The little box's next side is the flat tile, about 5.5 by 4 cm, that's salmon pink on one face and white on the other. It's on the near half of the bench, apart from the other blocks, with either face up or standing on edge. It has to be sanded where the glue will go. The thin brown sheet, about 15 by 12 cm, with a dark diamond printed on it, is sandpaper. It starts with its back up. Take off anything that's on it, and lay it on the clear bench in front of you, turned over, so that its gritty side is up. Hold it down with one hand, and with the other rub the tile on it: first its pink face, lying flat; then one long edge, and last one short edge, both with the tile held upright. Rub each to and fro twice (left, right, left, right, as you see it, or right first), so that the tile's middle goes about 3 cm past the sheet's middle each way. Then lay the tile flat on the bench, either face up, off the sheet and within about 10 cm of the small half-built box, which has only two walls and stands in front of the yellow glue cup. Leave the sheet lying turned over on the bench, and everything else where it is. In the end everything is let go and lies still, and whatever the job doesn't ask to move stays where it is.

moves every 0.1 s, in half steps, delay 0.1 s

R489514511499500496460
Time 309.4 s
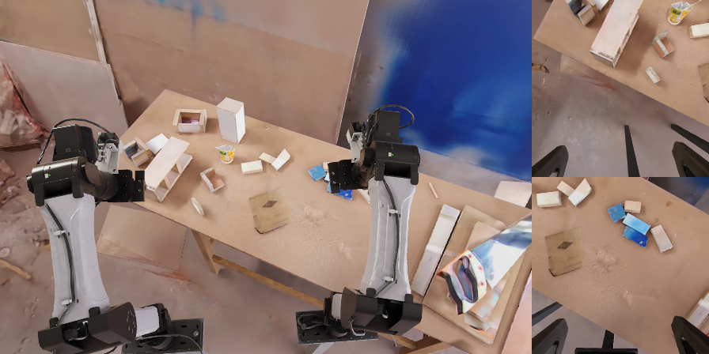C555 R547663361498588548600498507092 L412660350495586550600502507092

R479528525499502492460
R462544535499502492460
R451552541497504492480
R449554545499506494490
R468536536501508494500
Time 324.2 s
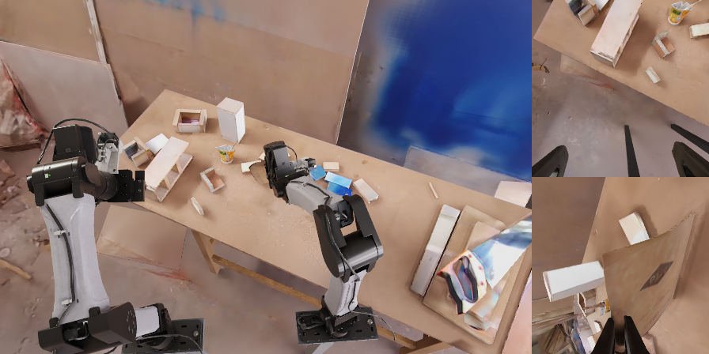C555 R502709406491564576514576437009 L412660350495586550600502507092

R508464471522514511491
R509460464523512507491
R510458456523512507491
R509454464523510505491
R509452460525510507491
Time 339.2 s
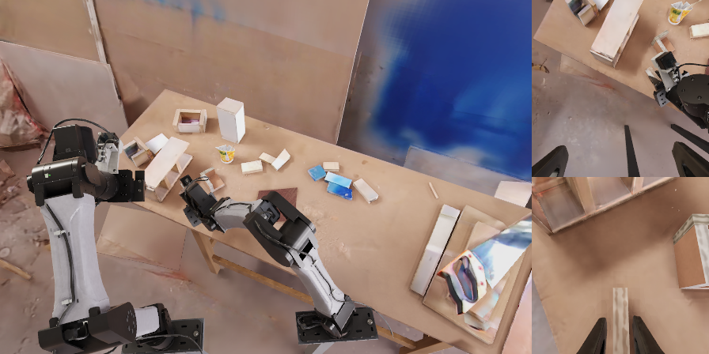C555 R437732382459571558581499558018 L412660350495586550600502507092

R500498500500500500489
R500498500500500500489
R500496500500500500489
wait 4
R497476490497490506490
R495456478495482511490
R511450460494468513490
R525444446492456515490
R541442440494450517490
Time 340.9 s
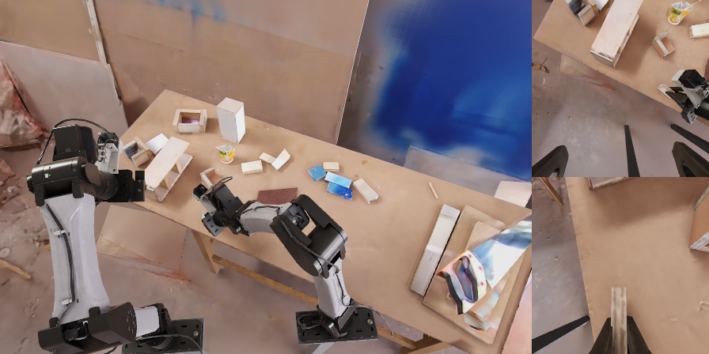C555 R449729367444574537562509578011 L412660350495586550600502507092

R563464459506458511490
R563466461506456511490
R559472460505458509490
R556478462507462507490
R550482465507466505490
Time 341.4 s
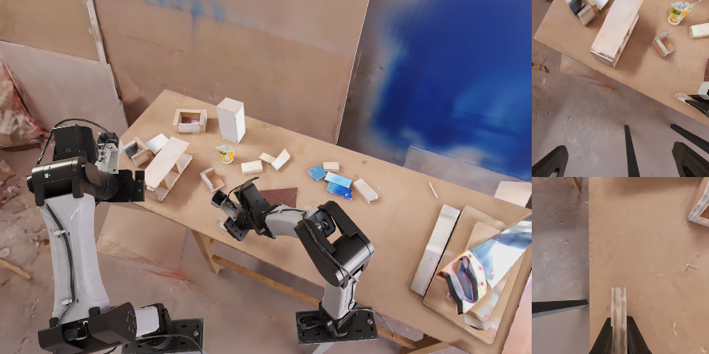C555 R463727362437573528548508587011 L412660350495586550600502507092

R542484470507470505490
R535484475507474505490
R527484476505476505490
R522482481505478505490
R518480485505482505490
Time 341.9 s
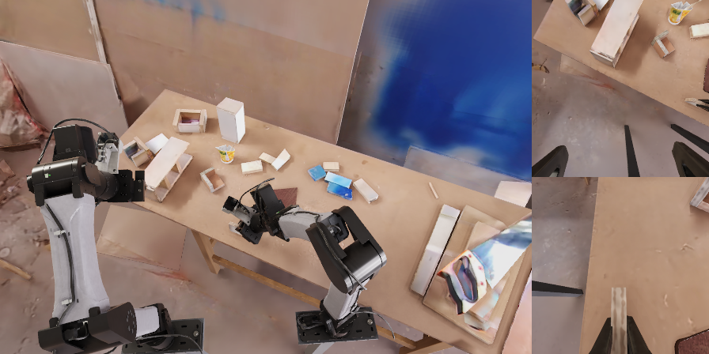C555 R472728359436573524539504592011 L412660350495586550600502507092

R519480487505484507490
R517480488505486505490
R517482490505486505490
R515480490505486505490
R511482489503488508490
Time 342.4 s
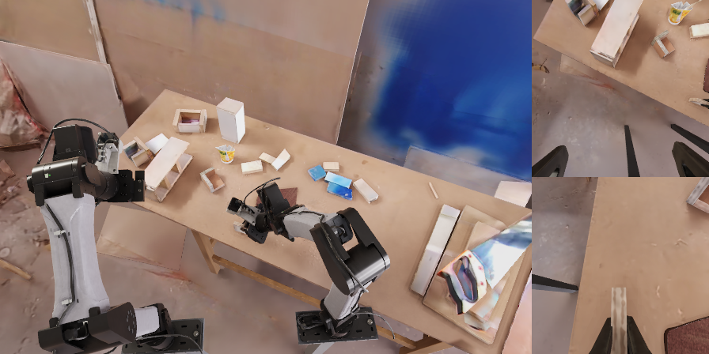C555 R475728359436573524535500594011 L412660350495586550600502507092

R506482485501490508490
R500480486501490508490
R498478488501490508490
R497476490501490510490
R496476488499492510490
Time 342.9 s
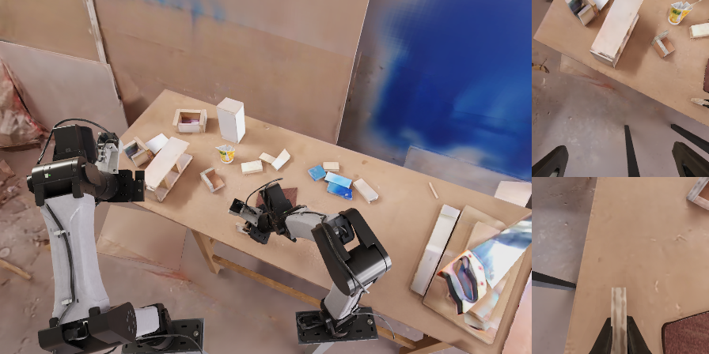C555 R477729359436573524533499594011 L412660350495586550600502507092

R499480490499492508490
R499490490499494504490
R501500492
R501504494
hold
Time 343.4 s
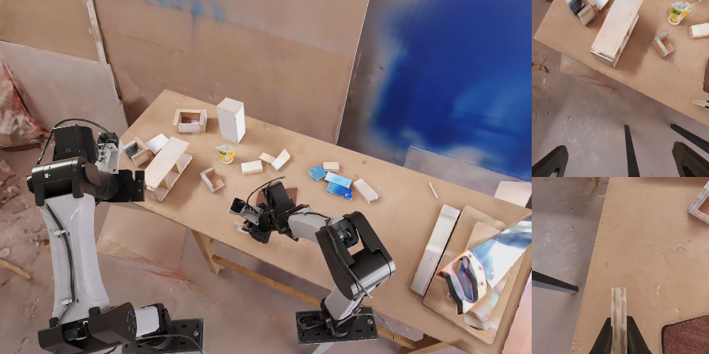C555 R476725358432570522530499595011 L412660350495586550600502507092

hold
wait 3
R500512502
R500520502
R501524504
R497524508
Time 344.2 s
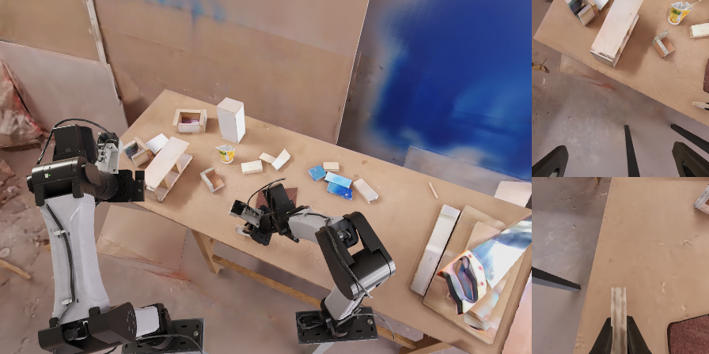C555 R477727356432571520530501596011 L412660350495586550600502507092

R495524511
R495528511
R495528511
R495528511
R495526511
